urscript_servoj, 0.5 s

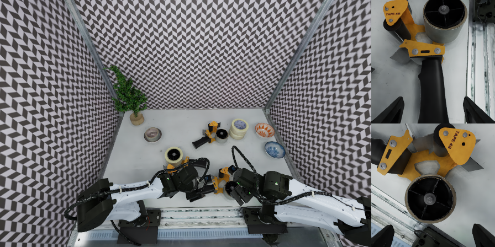R joints 63 49 42 -68 9 24, 98 -177 118, 25 15 -96, 61 -79 4, 95. L joints -64 71 33 -11 12 13, 112 2 86, 10 -67 -74, -99 -15 0, 73. Camera -115 77 881, 63 0 -78, -1 -100 -1
servoj([1.0943, 0.8533, 0.7354, -1.1882, 0.1654, 0.4148]) # right
rq_move(2) # right
servoj([-1.1109, 1.2405, 0.5782, -0.1899, 0.2014, 0.2327]) # left
rq_move(59) # left

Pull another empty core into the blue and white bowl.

servoj([1.0836, 0.8686, 0.6448, -1.0738, 0.1570, 0.3963]) # right
rq_move(0) # right
servoj([-1.1260, 1.4802, 0.4638, 0.1717, 0.1934, 0.2260]) # left
rq_move(78) # left
